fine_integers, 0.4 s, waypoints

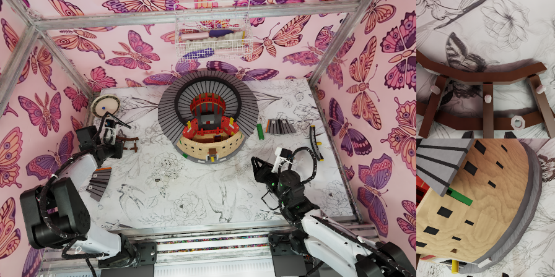R 287 -180 122, 86 38 -35, 3 -71 -70, 19. L 418 377 61, 59 -5 -81, -17 -98 -6, 21. Camera 25 7 869, 44 -2 -90, -6 -100 -1
28717,-18038,12157,-20883,4597,-12045,1925,41810,37662,6068,-29723,2799,-9712,2124

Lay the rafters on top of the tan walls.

28717,-18028,12168,-20888,4582,-12056,2018,43345,37536,4598,-29730,2880,-9898,2072
